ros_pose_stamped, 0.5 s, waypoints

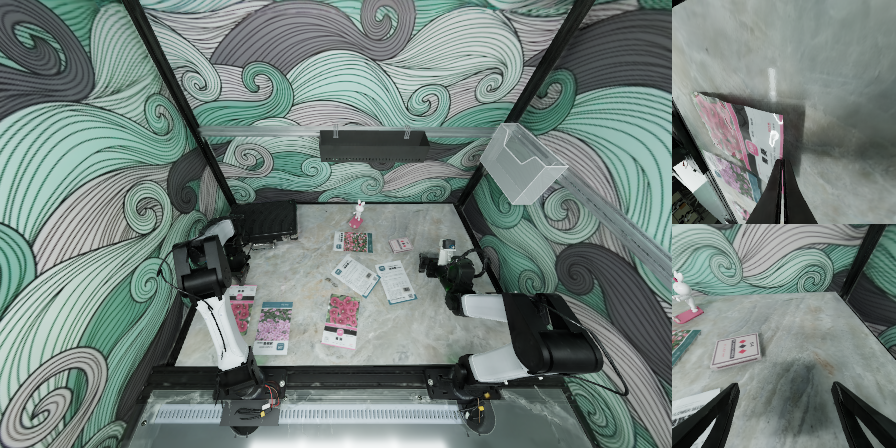R 386 -314 80, 91 -4 -41, -4 -100 1, 90. L 304 412 32, -41 0 -91, 91 0 -41, 1. Camera -55 60 795, 64 0 -77, 0 -100 0
right_pose: {position: {x: 0.3860, y: -0.3144, z: 0.0803}, orientation: {x: 0.841, y: -0.017, z: 0.541, w: 0.016}}
right_gripper: {position: 0.0904}
left_pose: {position: {x: 0.3041, y: 0.4116, z: 0.0317}, orientation: {x: -0.692, y: -0.691, z: 0.148, w: 0.150}}
left_gripper: {position: 0.0011}

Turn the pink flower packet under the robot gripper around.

right_pose: {position: {x: 0.3861, y: -0.3144, z: 0.0806}, orientation: {x: 0.841, y: -0.017, z: 0.541, w: 0.016}}
left_pose: {position: {x: 0.3023, y: 0.4112, z: 0.0321}, orientation: {x: -0.692, y: -0.689, z: 0.153, w: 0.151}}
left_gripper: {position: 0.0084}
